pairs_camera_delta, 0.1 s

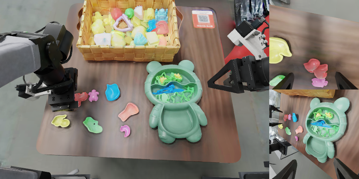R 206 -17 449, -59 19 79, 80 -2 60, 69. L -192 25 578, 1 42 91, -14 -90 42, 76. Camera 573, 0 -41 -91

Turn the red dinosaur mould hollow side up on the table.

R: position x=+0 y=+0 z=+0 rotation rx=+0.1 ry=+0.0 rz=+0.0 grip=+1 | L: position x=-1 y=+3 z=+11 rotation rx=+0.5 ry=+0.0 rz=-0.1 grip=+2
